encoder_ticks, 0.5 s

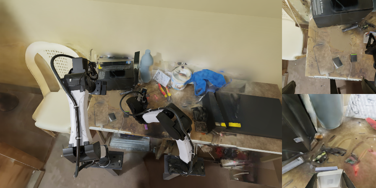R joints 49 118 59 22 47 40, 403 51 54, 91 -5 -42, -14 -97 -18, 32. L joints 12 78 99 -83 6 10, 282 275 303, 48 0 -88, 1 -100 1, 92. Camera -150 32 970, 53 2 -85, 7 -100 2
2609,3390,2720,2296,2580,2500,32,2190,2936,3179,1098,2121,2165,92

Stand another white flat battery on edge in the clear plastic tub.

2602,3428,2724,2351,2582,2466,28,2190,2936,3179,1098,2121,2165,92
